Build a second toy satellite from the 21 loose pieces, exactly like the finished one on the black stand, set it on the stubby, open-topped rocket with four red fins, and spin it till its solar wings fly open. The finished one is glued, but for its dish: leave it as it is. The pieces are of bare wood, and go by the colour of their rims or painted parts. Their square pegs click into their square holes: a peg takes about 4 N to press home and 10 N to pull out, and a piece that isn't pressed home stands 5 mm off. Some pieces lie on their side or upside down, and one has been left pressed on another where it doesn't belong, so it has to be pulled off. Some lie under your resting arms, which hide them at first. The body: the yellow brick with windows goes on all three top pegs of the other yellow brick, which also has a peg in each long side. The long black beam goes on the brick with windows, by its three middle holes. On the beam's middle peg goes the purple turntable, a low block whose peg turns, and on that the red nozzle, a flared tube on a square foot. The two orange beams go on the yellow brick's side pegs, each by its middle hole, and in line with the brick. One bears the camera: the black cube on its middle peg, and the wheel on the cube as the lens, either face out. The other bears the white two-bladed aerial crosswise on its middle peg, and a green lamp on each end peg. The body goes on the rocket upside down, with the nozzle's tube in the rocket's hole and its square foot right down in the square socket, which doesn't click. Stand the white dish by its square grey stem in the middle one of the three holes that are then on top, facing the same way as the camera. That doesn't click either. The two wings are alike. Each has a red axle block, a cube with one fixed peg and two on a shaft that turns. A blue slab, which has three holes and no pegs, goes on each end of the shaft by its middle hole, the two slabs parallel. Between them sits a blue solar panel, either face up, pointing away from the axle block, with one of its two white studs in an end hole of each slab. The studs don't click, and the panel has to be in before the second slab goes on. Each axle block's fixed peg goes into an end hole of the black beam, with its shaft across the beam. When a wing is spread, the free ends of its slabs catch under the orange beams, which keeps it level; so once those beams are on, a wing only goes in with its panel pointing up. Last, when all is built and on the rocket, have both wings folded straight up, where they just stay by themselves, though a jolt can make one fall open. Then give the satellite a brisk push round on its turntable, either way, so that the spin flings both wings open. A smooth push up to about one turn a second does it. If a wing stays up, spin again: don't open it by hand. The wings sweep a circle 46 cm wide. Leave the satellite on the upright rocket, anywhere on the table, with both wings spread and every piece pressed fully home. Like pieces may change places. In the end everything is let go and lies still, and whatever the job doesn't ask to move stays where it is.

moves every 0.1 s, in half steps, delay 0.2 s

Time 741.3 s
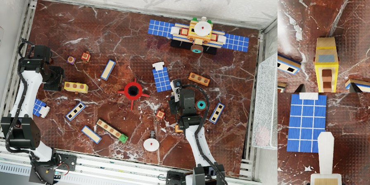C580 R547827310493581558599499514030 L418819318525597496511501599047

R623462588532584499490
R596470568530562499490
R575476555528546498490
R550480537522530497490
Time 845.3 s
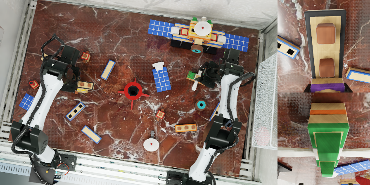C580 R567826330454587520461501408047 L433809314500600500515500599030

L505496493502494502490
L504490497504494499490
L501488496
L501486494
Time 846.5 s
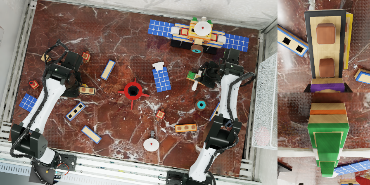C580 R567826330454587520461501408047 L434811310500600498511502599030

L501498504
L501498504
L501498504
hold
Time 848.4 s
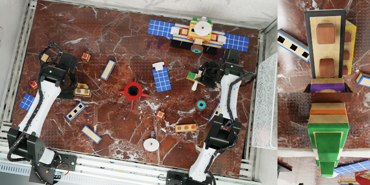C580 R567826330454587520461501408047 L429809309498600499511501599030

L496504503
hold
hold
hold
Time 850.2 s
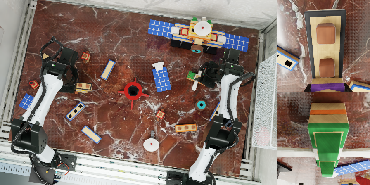C580 R567826330454587520461501408047 L429816317499600501511499599030

L500520500
L500520500
L500516500
L500508500
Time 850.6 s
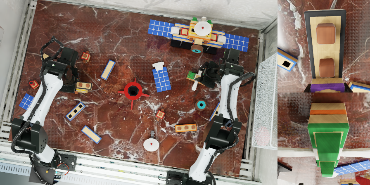C580 R567826330454587520461501408047 L429817317498600500511500599030

hold
hold
hold
L500504498
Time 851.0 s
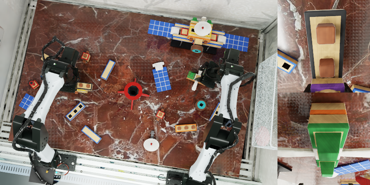C580 R567826330454587520461501408047 L429818317498600499511501599030

L500506498498500502490
L500510498
L500510498
L500508498
L502506500
hold
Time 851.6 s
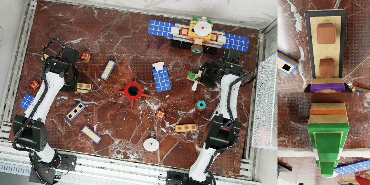C580 R567826330454587520461501408047 L429819317497600498511502599030

hold
L502506500
L502508500502500500490
L499518496498500500490
L498526490494500501490
L498534484490500502490
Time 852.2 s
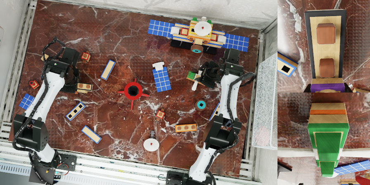C580 R567826330454587520461501408047 L429820317497600498511502599030

L497544480486500504490
L496554474483500505490
L493560469479500505490
L492568463475500506490
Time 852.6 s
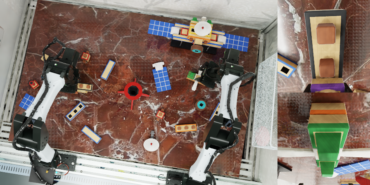C580 R567826330454587520461501408047 L429821317497600498511502599030

L491574457471500507490
L490584451469500507490
L490590447465500507490
L489598441461500510490
L486604435459500510490
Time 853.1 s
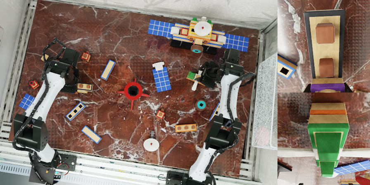C580 R567826330454587520461501408047 L429821317497600499511502599030

L486602435459500510490
L486602435459500510490
L490584449467500507490
L492566463477500506490
L496548474483500505490
L500530486490500502490
L501514496496500501490
L502500502502500500490
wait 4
L502502502502500500518
L502502502502500500518
L502502502502500500516
hold
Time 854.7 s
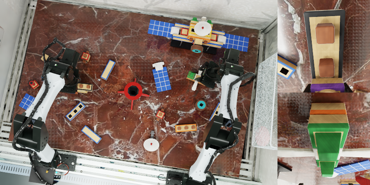C580 R567826330454587520461501408047 L429822317497600499511501599046

hold
hold
L500488498
L500480498
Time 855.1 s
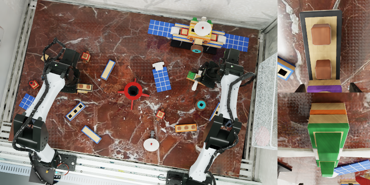C580 R567826330454587520461501408047 L429822317497600499511501599046

L505464495498502500500
L509450495
L492434499502508500500
L475430496502514502500
L434440494507532503500
L402444495513548504500
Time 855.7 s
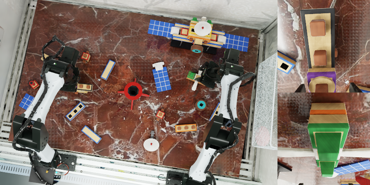C580 R567826330454587520461501408047 L429816318497600499514501599046

L366462498518566511500
L350484499519582517500
L352516509520592523500
L357538520520596527500
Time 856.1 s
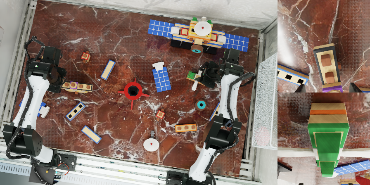C580 R567826330454587520461501408047 L410812316495600505534497594046

L379550529518588527506
L397552538520580527506
L424540544520562523506
L444532543519546519500
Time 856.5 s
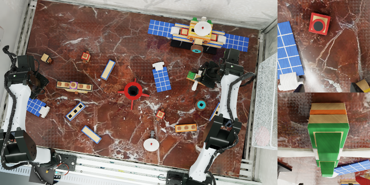C580 R567826330454587520461501408047 L389822314489599509566500575052

L464518542516530514500
L475516534513518508500
L484508527509510505500
L489504520507506503500
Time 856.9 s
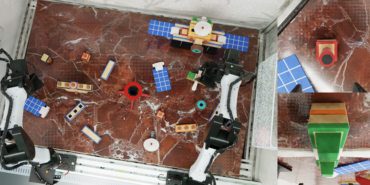C580 R567826330454587520461501408047 L382827316485597517578501562054

L493500517506504501500
L494498515506504501500
L494498513506502501500
L496498513
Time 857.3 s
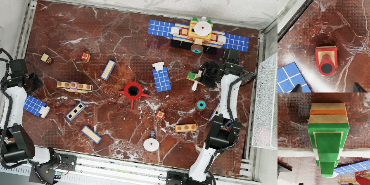C580 R567826330454587520461501408047 L381828317485597518579501561054

L498500510
L499500506
hold
hold
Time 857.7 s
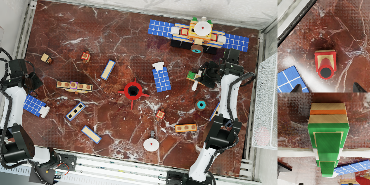C580 R567826330454587520461501408047 L381828319484597520580500561054

hold
hold
L498516502498498498500
L495530507498494498500
L492546511500492500500
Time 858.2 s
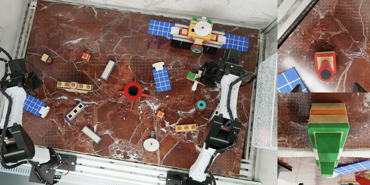C580 R567826330454587520461501408047 L381828319484597520580500561054

L490552514502492500500
L488546516504492501500
L487540520504494501500
L489526520506494501500
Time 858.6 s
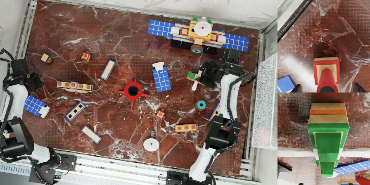C580 R567826330454587520461501408047 L380837319485597517579501562054

L490518516506496501500
L494508511504496501500
L497502509
L499500504502496500493
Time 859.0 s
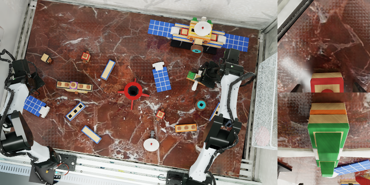C580 R567826330454587520461501408047 L378841321484597519578501562054

L499498504502496500493
hold
hold
hold
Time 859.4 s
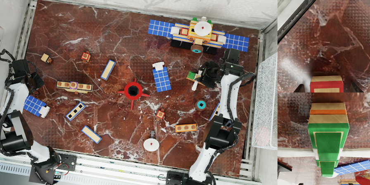C580 R567826330454587520461501408047 L378841322484597519578501562048

hold
L498498502500498500493
L498498502500500502493
hold
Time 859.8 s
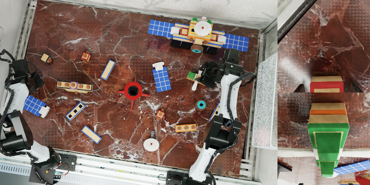C580 R567826330454587520461501408047 L378841322484597519577500564045

hold
hold
hold
L500498502500500500460
L498498502500500500460
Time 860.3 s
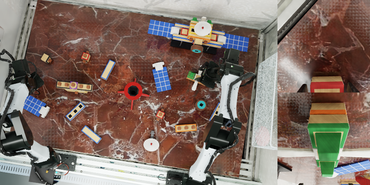C580 R567826330454587520461501408047 L378841322484597519577500564042

L500500500500500500470
L500500500500500500470
L500498500500500500470
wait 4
L507464505502500502490
L513428508506502501490
L529392506506492499490
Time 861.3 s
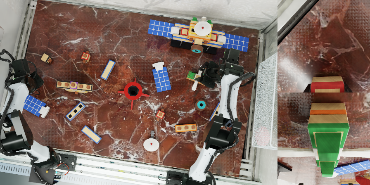C580 R567826330454587520461501408047 L378841322484597519577501564030

L546366499506484497490
L575360486501470492490
L592368469494458489490
L612398452484444488490
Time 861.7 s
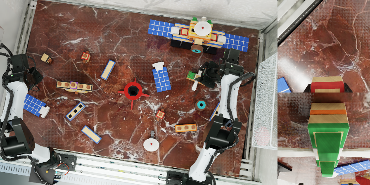C580 R567826330454587520461501408047 L384823326483596523574497567030

L621422443480432491490
L630446437481422495490
L634464439482414501490
L621490443484414504490
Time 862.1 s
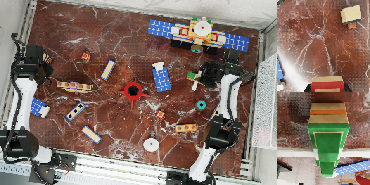C580 R567826330454587520461501408047 L405806325484597518557494582030

L603502448489418510490
L564512454494434511490
L539516462496448513490
L514518472498466510490
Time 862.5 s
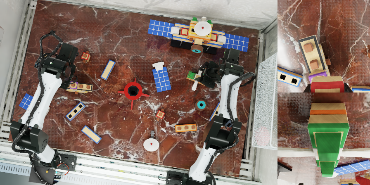C580 R567826330454587520461501408047 L426806320479598508527498596030

L503518479497478509490
L495514483495488507490
L493512483495494505490
L493512483493498505490
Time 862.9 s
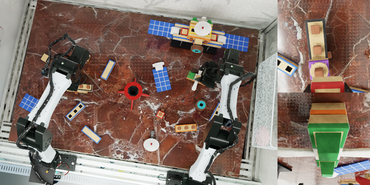C580 R567826330454587520461501408047 L429807319477597507514497599030

L493512483493498505490
L494510485493500505490
L494510485493500505490
L496508484495500505490
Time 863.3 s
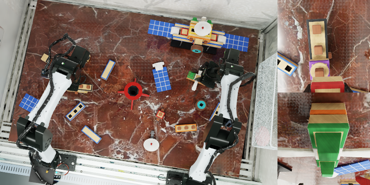C580 R567826330454587520461501408047 L429808319476597506512497599030

L496506486495500505490
L498504490
L497500494
hold
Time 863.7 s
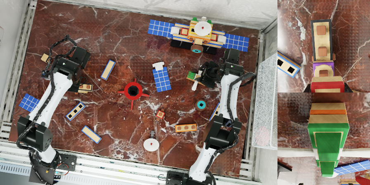C580 R567826330454587520461501408047 L428809317475597504512499599030

hold
hold
hold
hold
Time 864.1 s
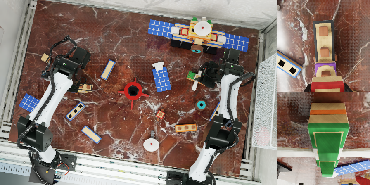C580 R567826330454587520461501408047 L428809317474596503512500599030

L502510500
L502520500500498500490
L502524500
L503522506
L506518511506498497490
L506514511506500497490
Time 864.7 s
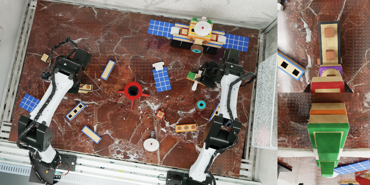C580 R567826330454587520461501408047 L427812315473596501512503599030

L506508513506500497490
L506506511
L506502511
L505502509
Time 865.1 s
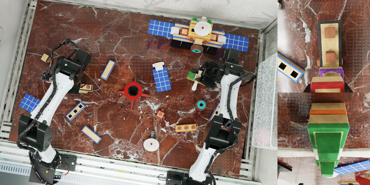C580 R567826330454587520461501408047 L428813315473596501511502599031

L505502509
L505502509
L503502508
L503500504
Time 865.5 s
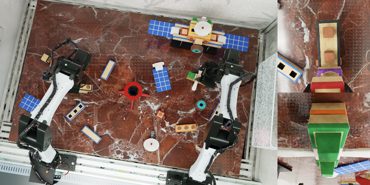C580 R567826330454587520461501408047 L428814316473596502511501599031

hold
hold
hold
hold
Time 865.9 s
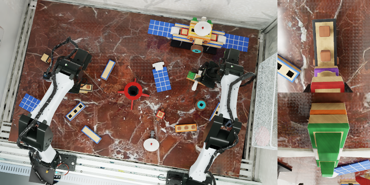C580 R567826330454587520461501408047 L428814316474596503511500599031

L500502500
L500506500498500500490
L500508500
L500510500496500501490
L500510500
L500506500
L500504500
hold
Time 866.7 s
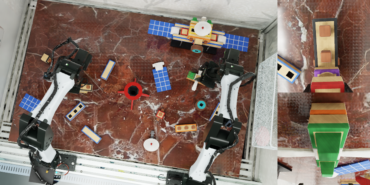C580 R567826330454587520461501408047 L428815316473596502511501599031

hold
L500504500502500500490
L500508500
L503518495500500498490
L505524493497500496490
L506532489493500495490
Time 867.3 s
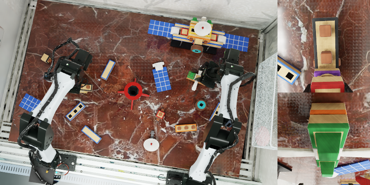C580 R567826330454587520461501408047 L428816316473596502511501599031

L508534487489498496490
L511544482487498494490
L513554478483498493490
L511554478483498493490
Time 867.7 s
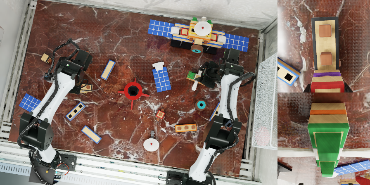C580 R567826330454587520461501408047 L428817316473596502511501599031

L511552478483498495490
L508540485487498496490
L505526491493500497490
L501512496498500498490
L498498500502500500490
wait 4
L500500500502500500517
L500500500502500500517
L500500500502500498516
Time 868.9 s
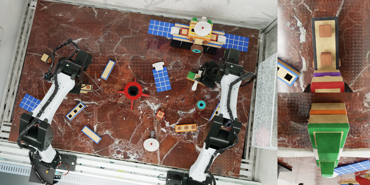C580 R567826330454587520461501408047 L428817316473596502511501599031

L500496502
L502494502
L502494500
L500494500
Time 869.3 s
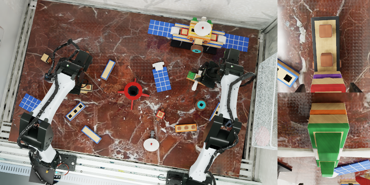C580 R567826330454587520461501408047 L428818316473596503511500599046

R491504467496494490500 L502488500500500500500
R483508432495488481500 L506482499
R476500386493482469500 L510464498
R476476370498474458500 L512448498
R481464363503468453505 L517432495
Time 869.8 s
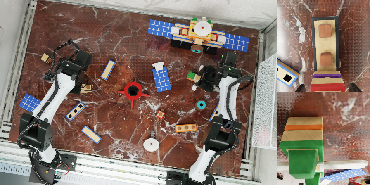C580 R564830319458590511464495407047 L428817317474596503512500599046

R486470360502464449505 L519424489
R491482350498460450500 L518426483494498503500
R492488345494456448500 L515434479490498504500
R495488363499456452500 L507464479489498506500
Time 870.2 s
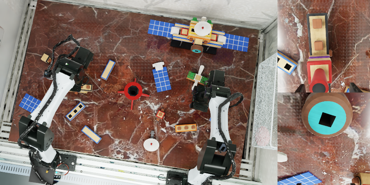C580 R558825295475597505480500402051 L432805318476597508512495599046

R496488381501458457500 L501492480487498506500
R499494417503468467500 L497510482487498506500
R502502447502478475500 L500512488488498504500
R506512473499488482500 L501512494490498504500
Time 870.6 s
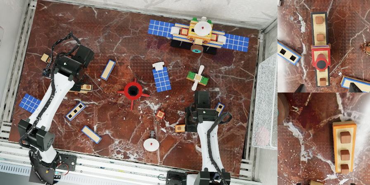C580 R554823275493600503502503400051 L433799317475597507512496599046

R508518485496494488500 L503512495492498503500
R507520493496496490500 L504510497494498503500
R506520497495498493500 L504502499
R505518495495498493500
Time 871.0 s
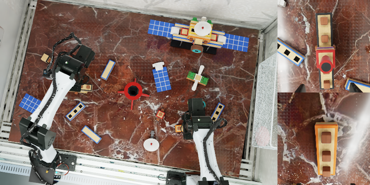C580 R554825271497600502507502400051 L433801316473596502511501599046

R505514495495498495500
R507510495497498494500
R507508495497498494500
R507508495497498494500
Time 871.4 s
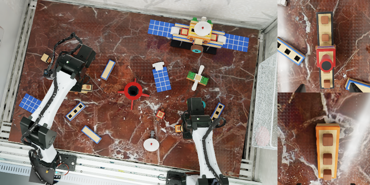C580 R553826272498600501507501400051 L433800316473596502511500599046

R507508495497498494500
R505506495
R504504497
hold
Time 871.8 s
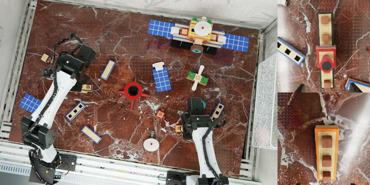C580 R554827271499600500507500400051 L433800316473596502511501599046

hold
hold
hold
hold
